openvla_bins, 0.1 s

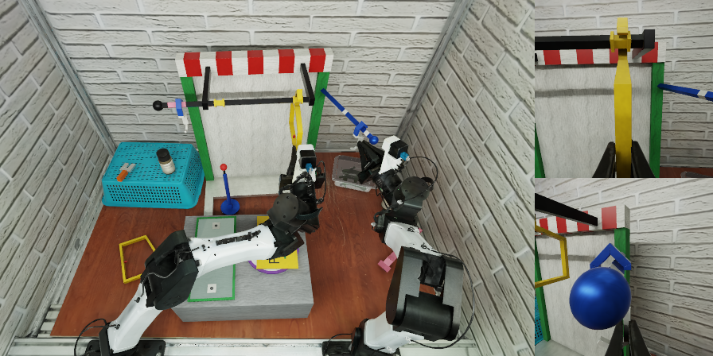R 253 -86 780, -43 -84 33, 89 -35 28, 5. L 75 -65 722, -5 -91 41, 100 -4 5, 12. Camera 903, 1 -62 -78

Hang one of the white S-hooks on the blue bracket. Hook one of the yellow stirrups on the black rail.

128 128 128 128 128 128 0 127 129 129 128 129 125 0
